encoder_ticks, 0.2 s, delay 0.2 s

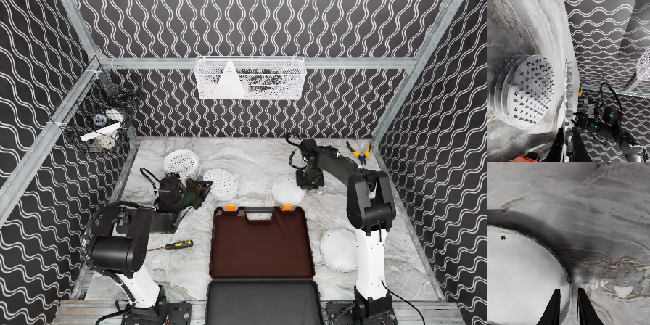R joints 14 128 100 -54 3 13, 451 -203 25, 15 -1 -99, 0 -100 0, 20. L joints -5 98 33 44 34 -79, 406 175 110, 73 -62 -29, 23 -18 96, 11. Camera -123 48 879, 64 0 -77, 0 -100 0
2205,3499,3184,1438,2080,2202,20,1990,3162,2429,2550,2436,1150,11

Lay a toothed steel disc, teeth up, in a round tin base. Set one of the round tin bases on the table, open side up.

2205,3488,3205,1407,2080,2196,20,1990,3162,2429,2550,2436,1150,4
